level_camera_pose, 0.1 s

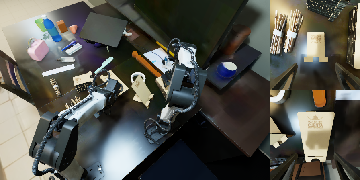R 221 656 465, -2 100 1, 89 1 45, 94. L -182 707 344, -37 87 32, 68 2 73, 93. Camera 767, 1 85 53, 100 -1 0
R555664366498600501589501545094 L455677336463587532568502573093

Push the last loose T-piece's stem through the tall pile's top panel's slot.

R555665366500600499589500545094 L455677336463587532568502573094
